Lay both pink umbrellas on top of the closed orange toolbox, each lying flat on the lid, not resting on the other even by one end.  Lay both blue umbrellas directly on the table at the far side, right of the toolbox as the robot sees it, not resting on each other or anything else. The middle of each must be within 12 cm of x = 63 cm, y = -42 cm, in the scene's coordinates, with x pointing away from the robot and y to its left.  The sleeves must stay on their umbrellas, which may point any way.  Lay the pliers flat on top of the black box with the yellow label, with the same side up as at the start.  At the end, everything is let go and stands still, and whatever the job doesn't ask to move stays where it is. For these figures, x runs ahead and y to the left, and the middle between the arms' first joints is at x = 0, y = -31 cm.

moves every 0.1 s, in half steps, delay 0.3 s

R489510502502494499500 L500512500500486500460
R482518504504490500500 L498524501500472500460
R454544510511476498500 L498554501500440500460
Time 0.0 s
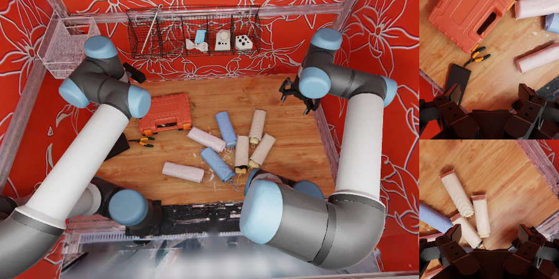C562 R580687379499600496577498436085 L427686374499600498579499439085

R436562514515466498500 L497574502500418500460
R412584517521452496500 L497588502500402500474
R404590520524448497500 L496590500499402503484
R397596520524444497500 L496590500498402501500
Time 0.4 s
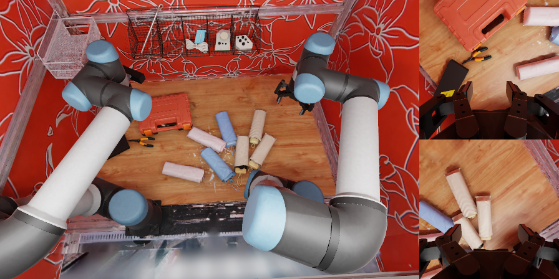C562 R573693381501600502585500447085 L427694375500600498594500467040

R397598520523446495500 L496592500498400501500
R398600519523446495500 L496590500500400500500
R398598519523446495500 L496592500499400503500
R400598518521446496500 L494592499499400503500
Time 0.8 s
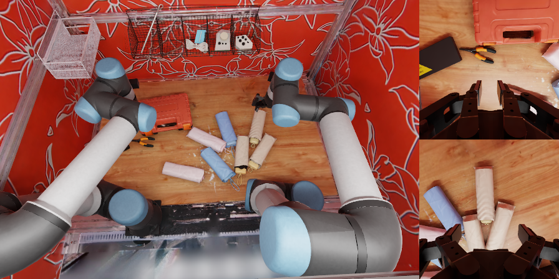C562 R555709386500598518598504479085 L427709375501600499596500529024

R399600516521448496500 L494592499498400501500
R408594515515462498500 L494594499500408500500
R416586513510474496500 L494596499500418500500
R440560507503488498500 L494582499498448501500
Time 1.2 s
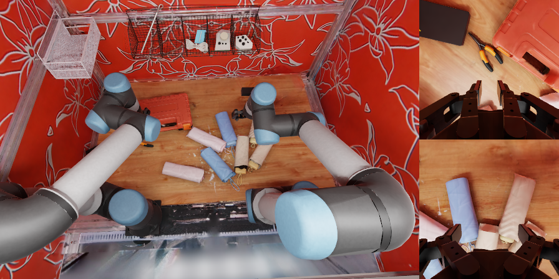C562 R534728392493594534599502516085 L426727376500600500552500585024

R461542501 L495566496498474501500
R486518500 L495544496
R494510499 L497534495
L498518497
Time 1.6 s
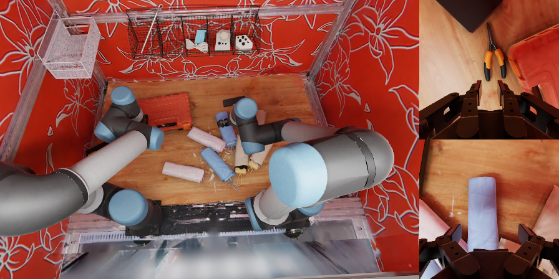C562 R524738393491593536597500524085 L426740377500600500524499597024

L497510495
L497504495
L497504495
L499504494
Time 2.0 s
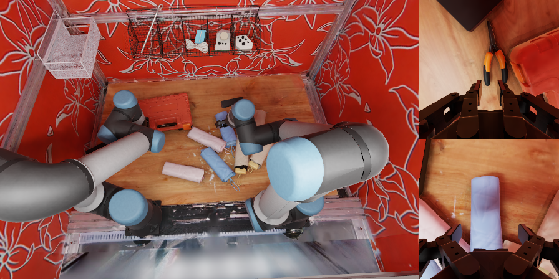C562 R524739394491593536597500525085 L426743377500600501524499597024

L499504494
L498502497
hold
hold
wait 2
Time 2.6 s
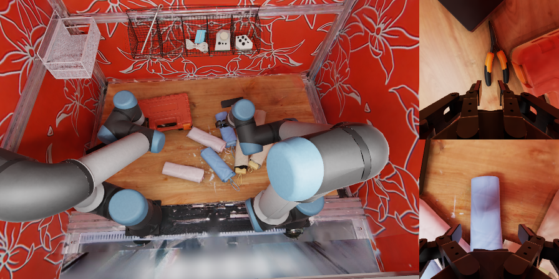C562 R524739393491593536597500524085 L425744376500600500524500597024

R494514501 L499516498
R488524503 L498530497
R484552512500496500500 L498546497500498500500
R483570522 L496552498
R488574526 L497550499
R492564524 L497544499
R496540517 L500530500
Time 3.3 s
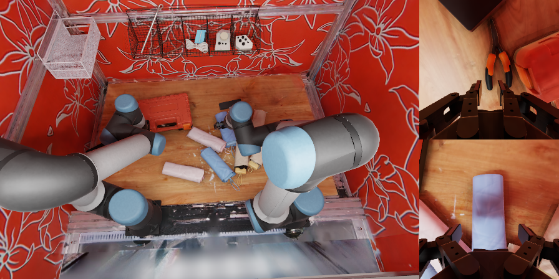C562 R521747395490593536597500526085 L425751376500600500523500597024

R497528514 L499522498
R498510508500498500460 L500510500500500500495
R498506508500498500460 L500504500500500500495
R500500504500500500460 L500500500500500500492
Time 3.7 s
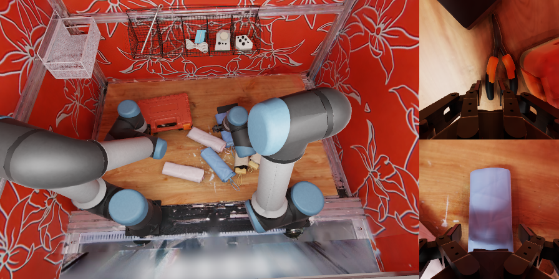C562 R520756398490593536597500526085 L425757376500600500523500597024

R500500504500500500460
R500498504500500500460 L500498500500500500493
R500498504500500500460 L501496502500500500495
R501498502501500502460
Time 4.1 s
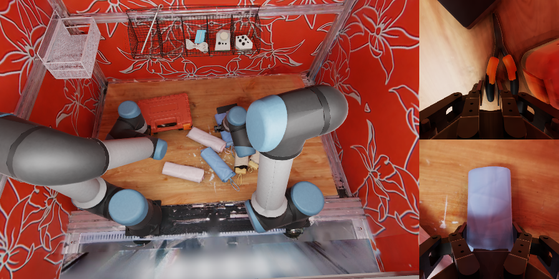C562 R520757399490593535596500527061 L425758375500600500523500597016

hold
hold
hold
hold
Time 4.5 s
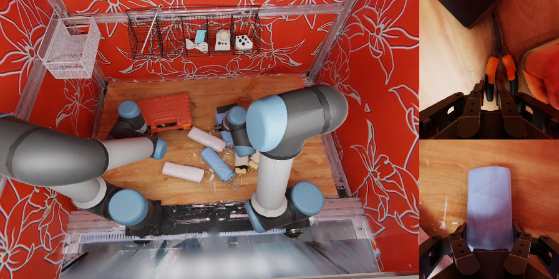C562 R520757399490593535596500527061 L425757375500600499523501597015

R495486503 L502488499500500500485
R492474505 L504476495
R493444516 L502448492
R496426524 L499428491502498499490
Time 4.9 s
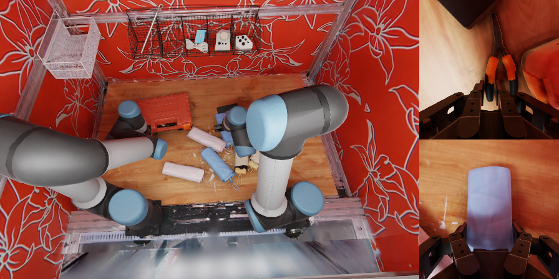C562 R520757399490593535596500527061 L425757375500600500523500597015

R516442570502508499490 L454438494502472499490
R534476606502514499490 L411462494500448500490
R549506635500518500490 L380488493500426500490
R550512632500518500490 L383494493500424500490
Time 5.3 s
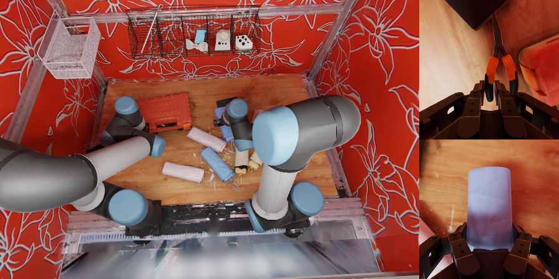C562 R519746404490593535597500526061 L424746374500600500519500598015

R548516633500520500490 L387500493500432500490
R547516631500520500490 L394500496500444500490
R544516623498516501490 L422500497500470500490
R543514614498512501490 L447500498500488500490
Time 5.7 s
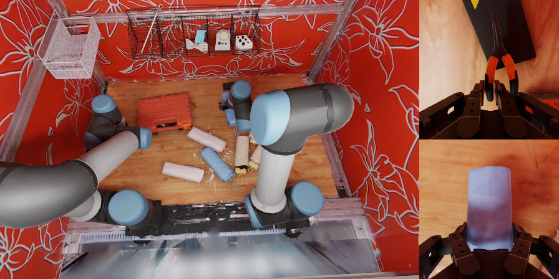C562 R528747428495593537599500514061 L402745372500600500472500596015

R533512583500506500490 L478500499
R522510557 L490502499
R508508524
R504504510
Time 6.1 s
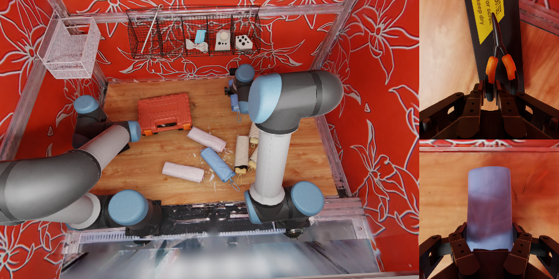C562 R536749450498593537600500505061 L391745372500600500460500592015

hold
hold
hold
hold
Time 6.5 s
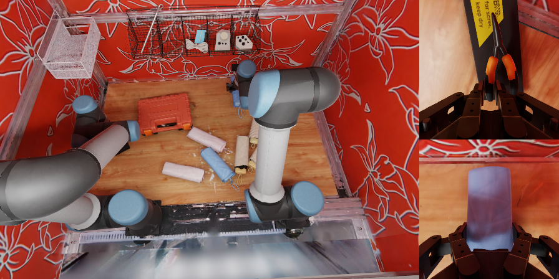C562 R537750453498593537600500506061 L391745372500600500460500592015

R500512500 L498510501
R500522500 L500520500
R500530500 L500528500
R501532497 L501530497
R501526497 L501524497
R501520497 L501518497
R500510500500500500524 L501510497500500500514
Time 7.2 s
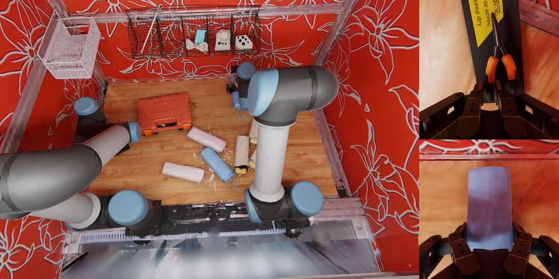C562 R537754453498593537600500506061 L391749372500600500460500592015

R499508498500500500524 L501508497500500500511
R499504498500500500524 L501504497500500500511
R499504498498500501517
R499504498
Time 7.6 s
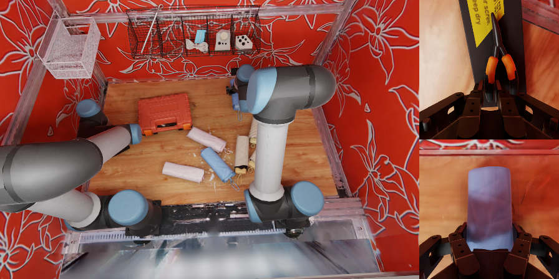C562 R537756453498593537600500506075 L391751372500600500460500592025

hold
hold
hold
R500486493 L500486500
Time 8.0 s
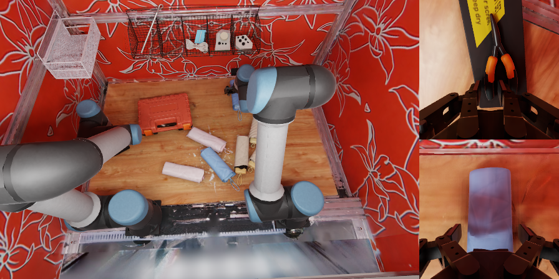C562 R537756453497593537600500506085 L391751372500600500460500592026

R501470487 L500472500
R498430466 L499432498500500500540
R493404448 L499404494500500500540
R466418408502480499500 L488384465500500500540
R443452382502462499500 L478386438502500499540
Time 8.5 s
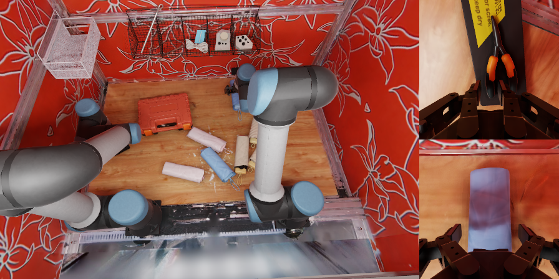C562 R537752450498593536600500506085 L391747371500600499460501592028

R422484365500438500500 L470402418503500501530
R421490366500430500500 L470416418503500501517
R419498367500424500500 L477446437
R420498364503424501500 L483462458
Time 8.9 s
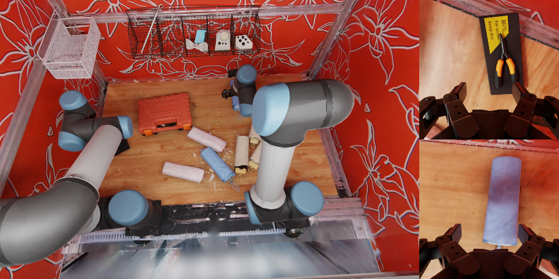C562 R529741431491593535597500526085 L387727362500600500460501592081

R420498364501422502500 L494482483
R420498361501422502500 L497488495
R425498372500440500500 L499496503
R429498379502456499500 L498496501
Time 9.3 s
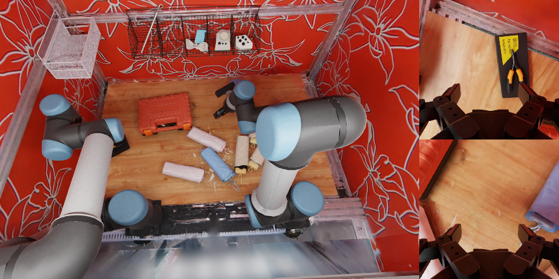C562 R514742406475593527573500568085 L384719352500600500460500592085

R449498411502478499500
R466498439501490502500
R486498474
R493496488
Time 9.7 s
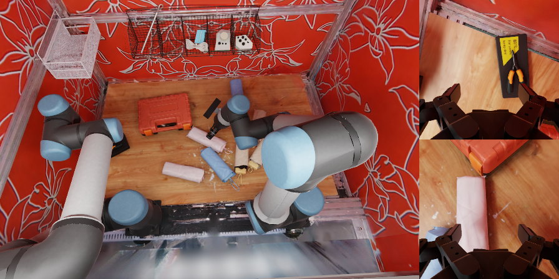C562 R501742384468593518548500588085 L384719352500600500460500592085

R499496498
hold
hold
hold
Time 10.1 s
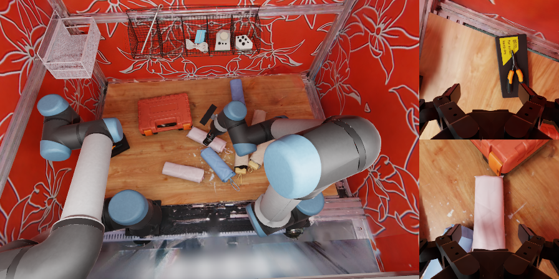C562 R499742381467593518548500588085 L384719352500600500460500592085

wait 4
R494510501
R489520505
R478544509
R472560515499502498500
R472564515
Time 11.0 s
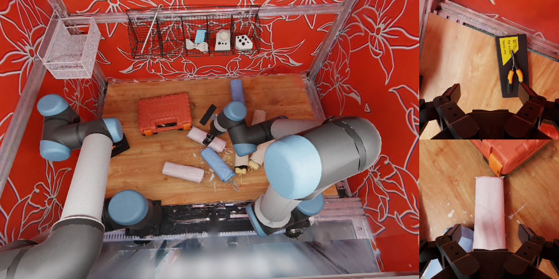C562 R498743381467593518548500588085 L384719352500600500460500592085

R479556515
R488538510
R491526508
R494512506503500501460
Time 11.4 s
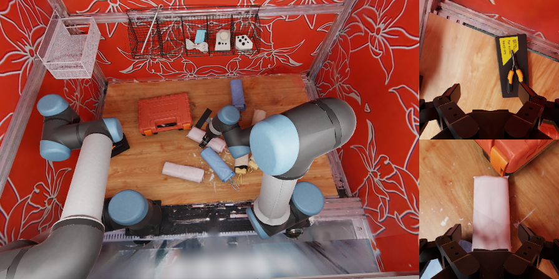C562 R494755383468593517548501587085 L384719352500600500460500592085

R496508505503500501460
R499502506500500500460
R499502503499500498460
R501502502500500500460
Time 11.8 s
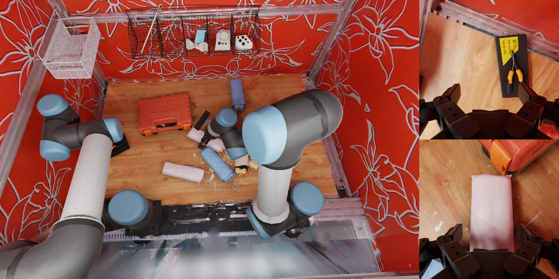C562 R493757384467593518548500588066 L384719352500600500460500592085

R501502502500502500460
R501502502500502500460
hold
R508490505
